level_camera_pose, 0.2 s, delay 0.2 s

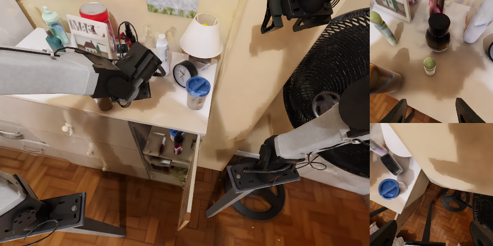R 261 241 459, -10 90 43, 97 0 22, 92. L -140 434 410, -16 71 69, 97 0 22, 65. Camera 899, 6 83 55, 100 -7 0
R565560365490590543597500522092 L465609353484571569597500522065

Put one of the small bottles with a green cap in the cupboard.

L464610353482571568597502524064
